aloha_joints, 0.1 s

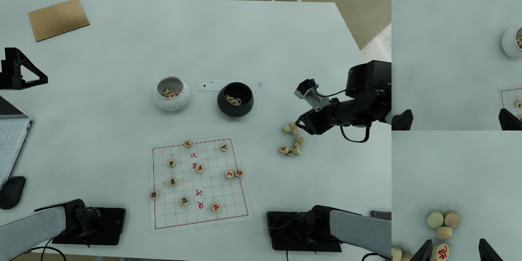R joints -12 85 52 -38 -7 -44, 313 -354 78, 34 6 -94, 51 -85 13, 52. L joints 14 76 97 -84 6 10, 271 354 308, 45 0 -89, 2 -100 1, 95. Camera 58 -3 561, 40 1 -92, 2 -100 -1
[0.237, 1.329, 1.688, -1.471, 0.107, 0.177, 1.00, -0.210, 1.484, 0.903, -0.655, -0.128, -0.765, 0.55]

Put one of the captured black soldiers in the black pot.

[0.237, 1.329, 1.688, -1.471, 0.107, 0.177, 1.00, -0.211, 1.506, 0.885, -0.646, -0.142, -0.771, 0.55]
